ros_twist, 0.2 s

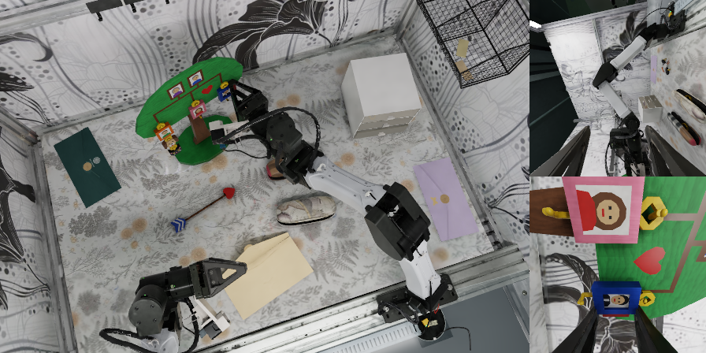R 579 -7 253, 94 33 2, -1 -1 100, 45. L 184 100 278, -8 -100 2, 15 -3 -99, 70. Camera 116 69 1112, 27 -9 -96, -31 -95 0

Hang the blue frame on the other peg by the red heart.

right_twist: {linear: {x: -0.001, y: -0.002, z: 0.000}, angular: {x: 0.00, y: 0.00, z: 0.00}}
right_gripper: {position: 0.000}
left_twist: {linear: {x: 0.000, y: 0.000, z: 0.000}, angular: {x: 0.00, y: 0.00, z: 0.00}}
left_gripper: {position: 0.071}
